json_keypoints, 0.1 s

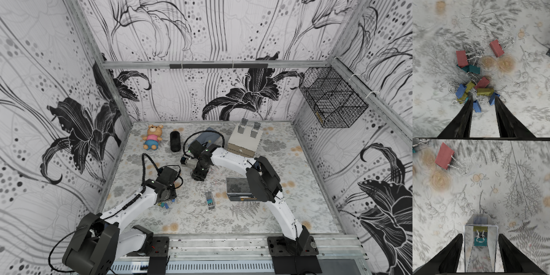R 330 95 39, 8 29 -95, 96 -28 0, 60. L 216 244 52, 33 7 -94, 25 -97 2, 36. Camera -123 51 882, 64 0 -76, -1 -100 0
{"right": {"points": [320.7, 61.0, 153.4, 291.9, 106.8, 39.1, 368.9, 84.1, 38.8]}, "left": {"points": [176.2, 236.1, 164.4, 223.4, 216.9, 52.2, 209.2, 271.0, 50.9]}}

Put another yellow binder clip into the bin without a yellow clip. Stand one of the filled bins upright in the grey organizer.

{"right": {"points": [321.6, 61.1, 155.4, 294.6, 107.4, 40.9, 370.5, 83.7, 41.0]}, "left": {"points": [186.0, 233.2, 141.7, 226.0, 215.9, 26.4, 212.8, 270.3, 27.3]}}
